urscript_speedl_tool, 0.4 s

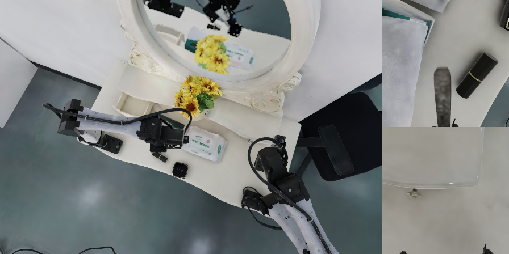R 289 910 112, 14 83 53, 97 0 -25, 53. L -132 955 171, -1 100 1, 0 1 -100, 8. Camera 1238, -1 97 24, 100 1 0

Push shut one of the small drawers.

speedl(in_tool([0.004, 0.001, -0.005, 0.00, -0.02, 0.01]), a=5) # right
rq_move(105) # right
speedl(in_tool([0.083, 0.088, 0.011, 0.00, 0.01, -0.22]), a=5) # left
rq_move(255) # left
